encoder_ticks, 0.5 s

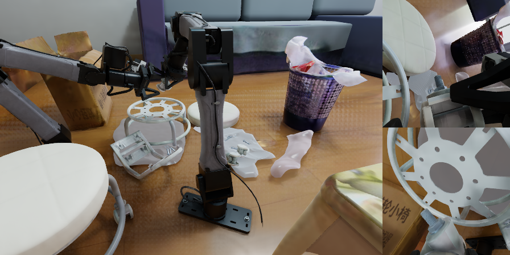R joints 34 106 116 -75 -20 84, 318 6 253, 13 51 -85, -69 -57 -44, 40. L joints -41 66 44 6 0 -62, 303 26 249, 73 -62 -28, -12 -52 84, 86. Camera -361 -340 488, 81 29 -50, 34 -94 0
2432,3253,3364,1199,1820,3007,40,1586,2796,2551,2112,2051,1340,86

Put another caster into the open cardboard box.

2439,3253,3365,1197,1819,3004,24,1586,2796,2551,2112,2051,1340,83
